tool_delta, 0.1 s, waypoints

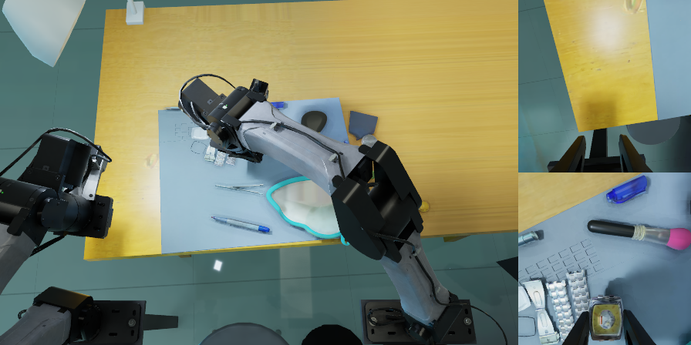R -15 796 346, 12 94 32, 94 0 -34, 32. L -276 734 174, 2 98 18, 99 0 -12, 33. Camera 839, 1 94 33, 100 -1 0

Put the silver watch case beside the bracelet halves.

R498500503499499498495 L501501500500500500501
